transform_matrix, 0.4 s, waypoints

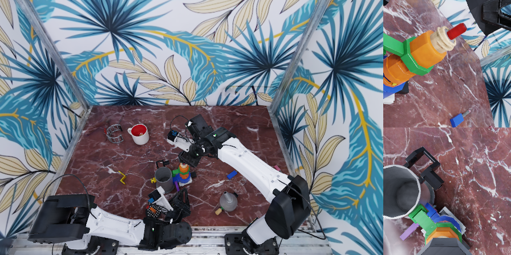R 278 -47 205, 23 46 -86, 90 -44 0, 42. L 159 -42 145, 94 -27 -20, 1 -58 81, 23. Camera -109 -65 883, 62 -1 -78, 0 -100 1
right matrix: 0.379 0.897 0.225 0.278 0.768 -0.441 0.464 -0.047 0.516 -0.003 -0.857 0.205; gripper: 0.042
left matrix: 0.336 0.005 0.942 0.159 0.768 -0.581 -0.270 -0.042 0.545 0.814 -0.199 0.145; gripper: 0.023

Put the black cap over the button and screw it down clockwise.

right matrix: 0.381 0.899 0.216 0.276 0.774 -0.438 0.458 -0.048 0.506 -0.007 -0.862 0.203; gripper: 0.028
left matrix: 0.341 0.008 0.940 0.159 0.766 -0.583 -0.273 -0.042 0.545 0.813 -0.205 0.145
